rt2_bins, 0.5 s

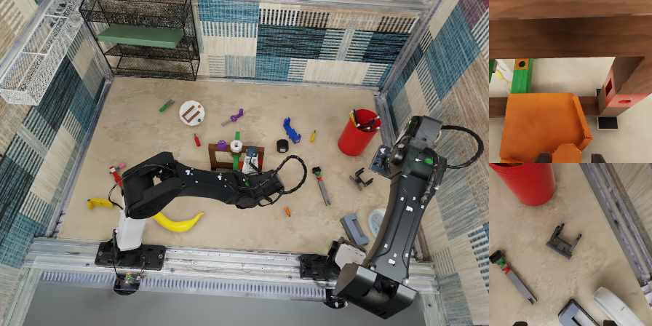R 219 -396 264, 47 -22 -85, -42 -91 0, 46. L 278 -36 59, 75 0 -66, -1 -100 -1, 26. Camera -184 -28 946, 49 1 -87, 6 -100 2

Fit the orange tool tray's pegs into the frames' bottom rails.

0 128 128 128 128 128 128 126 124 127 131 127 129 128 185
